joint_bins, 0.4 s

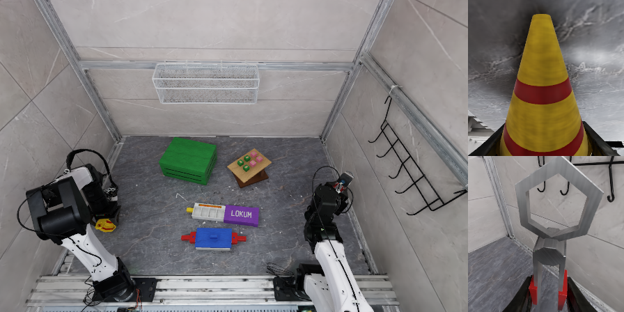R joints -4 45 23 11 41 9, 273 -437 229, 69 -71 -15, -72 -69 -3, 31. L joints 26 108 70 -71 -7 20, 224 438 35, -34 -3 -94, 8 -100 0, 67. Camera -138 -54 877, 65 -1 -76, -1 -100 1

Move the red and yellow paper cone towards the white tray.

147 130 132 127 110 122 77 128 121 143 106 128 127 165
